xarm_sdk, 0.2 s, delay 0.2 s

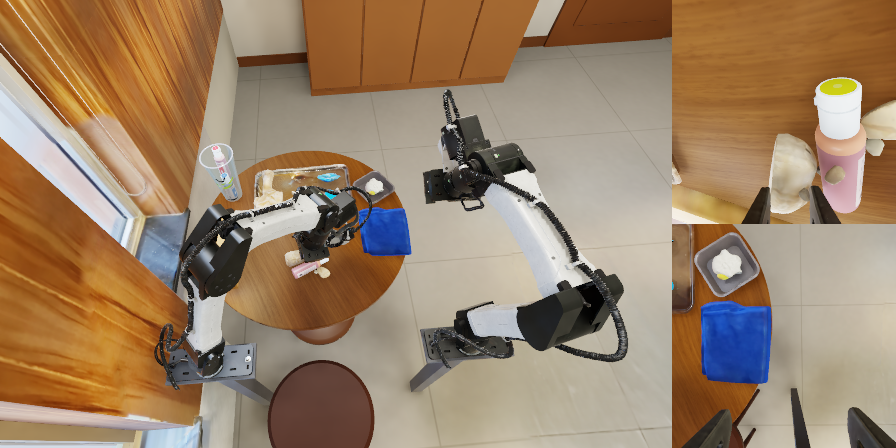R 284 -262 249, 47 0 -88, 0 -100 0, 69. L 260 70 56, 17 26 -95, -95 -22 -23, 23. Camera -193 2 900, 53 -2 -85, -7 -100 -3
right.set_servo_cartesian([283.9, -262.4, 249.0, -179.7, -28.1, -0.2])
right.set_gripper_position(624)
left.set_servo_cartesian([259.9, 69.8, 55.6, -166.5, 12.0, -74.1])
left.set_gripper_position(211)

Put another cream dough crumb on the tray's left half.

right.set_servo_cartesian([283.8, -262.4, 249.1, -179.7, -28.1, -0.3])
right.set_gripper_position(628)
left.set_servo_cartesian([245.8, 71.4, 62.8, -166.0, 12.8, -79.1])
left.set_gripper_position(213)
